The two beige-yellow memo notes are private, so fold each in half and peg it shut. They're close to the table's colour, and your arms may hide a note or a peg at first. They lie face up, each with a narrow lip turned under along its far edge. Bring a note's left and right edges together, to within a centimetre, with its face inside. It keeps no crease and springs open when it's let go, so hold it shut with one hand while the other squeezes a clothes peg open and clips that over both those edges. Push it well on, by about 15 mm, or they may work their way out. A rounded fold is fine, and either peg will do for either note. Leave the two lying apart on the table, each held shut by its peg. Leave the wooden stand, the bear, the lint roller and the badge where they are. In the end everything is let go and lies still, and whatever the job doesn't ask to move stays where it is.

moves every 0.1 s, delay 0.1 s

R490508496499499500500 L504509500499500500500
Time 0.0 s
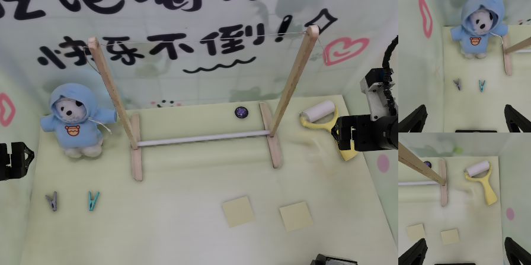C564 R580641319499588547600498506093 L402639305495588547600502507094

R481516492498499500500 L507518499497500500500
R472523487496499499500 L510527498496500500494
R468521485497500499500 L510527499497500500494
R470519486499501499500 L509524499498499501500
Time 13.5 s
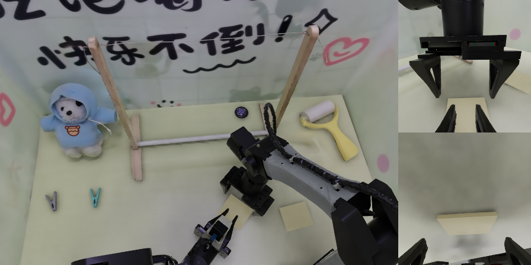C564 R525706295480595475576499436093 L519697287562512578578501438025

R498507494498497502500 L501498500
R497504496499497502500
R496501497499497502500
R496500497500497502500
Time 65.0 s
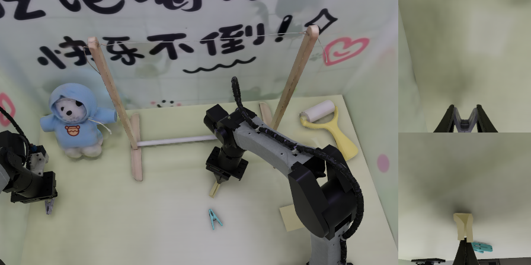C564 R511708311481594471589504455001 L394703301501600500599499517028

hold
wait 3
L506493499502501499500
L512485498505502499500
L524477497512504498500
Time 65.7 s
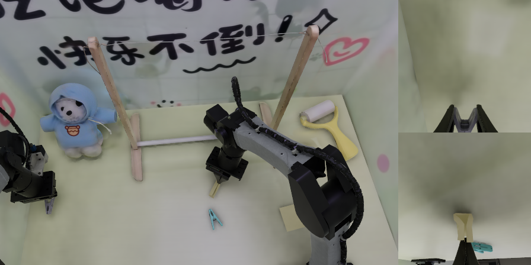C564 R511708311481594471589504455001 L394702301500600500598500518028

L534473495518506497500
L542478493518507495500
L544483496518507494500
L538489500514505494500
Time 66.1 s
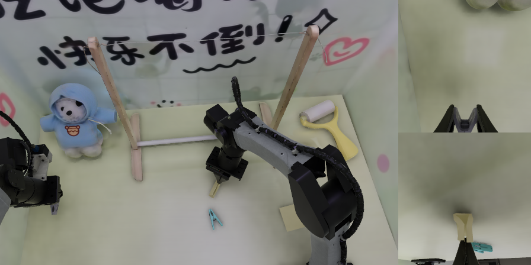C564 R511708311481594471589504455001 L404692299501598519599497510028

L538492502514504495500
L539492504514504495500
L542491504515504495500
L542490505516503495500
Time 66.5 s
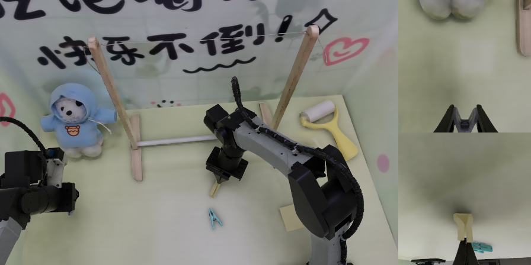C564 R511708311481594471589504455001 L417688298507594532600492501028

L542491506516502496500
L541492506516500497500
L525495508511498498500
L524495510512496498500
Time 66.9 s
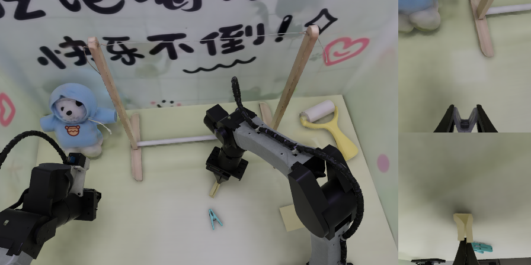C564 R511708311482594471589504455001 L433684296515588545599488490027

L526495511513496498500
L538493509516500498500
L525493510513498498500
L524493513514496498500
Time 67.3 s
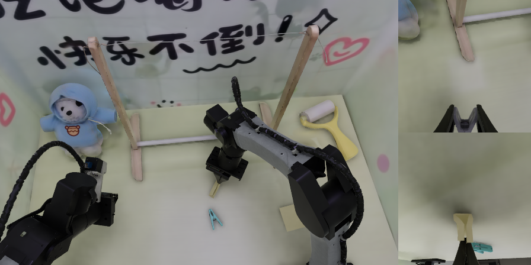C564 R511708311482594471589504455001 L444682295519583552598488485027

L528493514515496498500
L539494511517499498500
L527495512513497498500
L526495514514496497500
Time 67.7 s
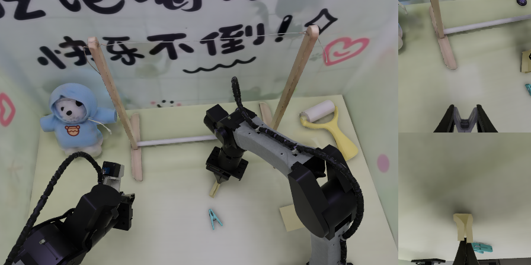C564 R511708311482594471589504455001 L455681295522577560597488479027

L530494514516497497500
L540494511517499497500
L529495511514498497500
L528493513515497496500
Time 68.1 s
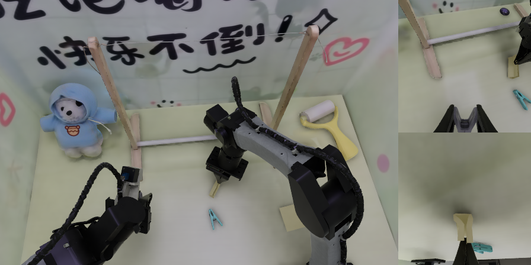C564 R511708311482594471589504455001 L466680296525570567596489475027

L532493513517498495500
L541495511519500496500
L531496510515499496500
L531493511517499495500
